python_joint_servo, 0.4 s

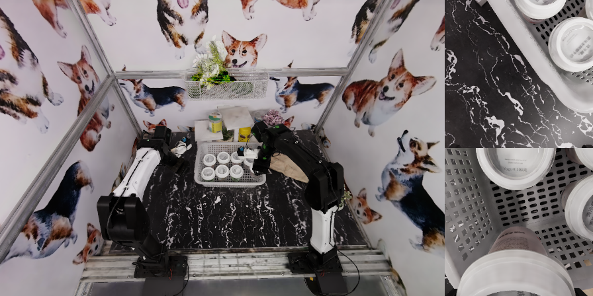R joints 24 117 111 -77 -5 -47, 372 -114 156, 6 13 -99, 96 -29 2, 71. L joints -3 95 85 -61 13 31, 365 242 189, 30 -24 -92, -60 -80 2, 80. Camera -114 58 882, 64 -1 -77, -2 -100 -1
right.servo_j([0.424, 2.046, 1.935, -1.352, -0.080, -0.827])
right.gripper.move(0.071)
left.servo_j([-0.060, 1.650, 1.477, -1.060, 0.229, 0.536])
left.gripper.move(0.080)

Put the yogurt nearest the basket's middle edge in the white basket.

right.servo_j([0.447, 2.106, 1.877, -1.271, -0.089, -0.995])
right.gripper.move(0.067)
left.servo_j([-0.061, 1.621, 1.452, -1.023, 0.232, 0.515])
left.gripper.move(0.079)
